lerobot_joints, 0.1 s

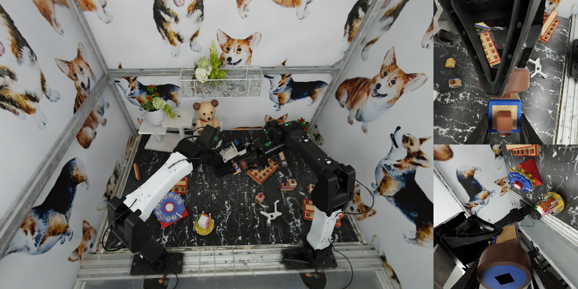R joints 17 109 104 -86 -70 22, 290 -46 280, -29 89 -35, -26 -42 -87, 51. L joints -38 91 94 -56 24 25, 276 1 273, 17 -65 -74, -95 -30 4, 31. Camera -130 71 884, 65 -2 -76, -3 -100 0
{"right_j1.pos": 17.0, "right_j2.pos": 108.9, "right_j3.pos": 104.5, "right_j4.pos": -85.6, "right_j5.pos": -69.9, "right_j6.pos": 22.0, "right_grip.pos": 56, "left_j1.pos": -37.6, "left_j2.pos": 91.4, "left_j3.pos": 93.5, "left_j4.pos": -55.7, "left_j5.pos": 24.4, "left_j6.pos": 25.3, "left_grip.pos": 34}

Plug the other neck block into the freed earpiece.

{"right_j1.pos": 17.3, "right_j2.pos": 109.1, "right_j3.pos": 103.6, "right_j4.pos": -84.9, "right_j5.pos": -69.9, "right_j6.pos": 23.0, "right_grip.pos": 10, "left_j1.pos": -37.6, "left_j2.pos": 91.4, "left_j3.pos": 93.5, "left_j4.pos": -55.7, "left_j5.pos": 24.4, "left_j6.pos": 25.3, "left_grip.pos": 0}
